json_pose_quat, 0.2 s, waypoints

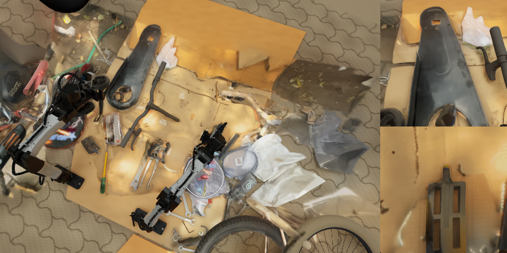R 599 -404 118, 63 0 -78, -2 -100 -1, 88. L 556 258 267, 89 -3 -45, -3 -100 0, 81. Camera 374 -357 1244, 18 9 -98, 45 -90 0
{"right": {"position": [0.599, -0.404, 0.118], "rotation": [0.002, -0.943, 0.011, -0.332], "gripper": 0.088}, "left": {"position": [0.556, 0.258, 0.267], "rotation": [0.010, 0.851, -0.014, 0.525], "gripper": 0.081}}

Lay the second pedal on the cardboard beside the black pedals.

{"right": {"position": [0.600, -0.404, 0.116], "rotation": [0.000, -0.943, 0.013, -0.332]}}
